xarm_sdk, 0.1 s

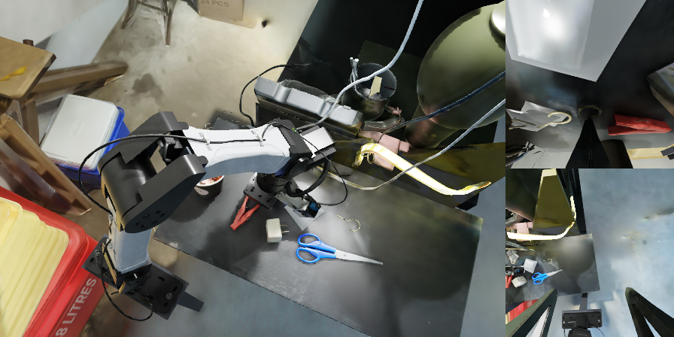R 273 -313 309, 48 -3 -88, -3 -100 1, 92. L 282 116 15, 0 19 -98, -100 4 1, 2. Camera 25 -6 814, 34 19 -92, 48 -88 -1
right.set_servo_cartesian([272.5, -313.1, 308.9, 179.2, -28.6, -1.4])
right.set_gripper_position(850)
left.set_servo_cartesian([281.8, 116.1, 15.2, 179.5, 11.2, -92.6])
left.set_gripper_position(16)

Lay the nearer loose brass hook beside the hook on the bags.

right.set_servo_cartesian([272.5, -313.1, 309.0, 179.2, -28.6, -1.4])
left.set_servo_cartesian([282.6, 115.3, 15.1, 179.1, 11.4, -92.8])
left.set_gripper_position(180)
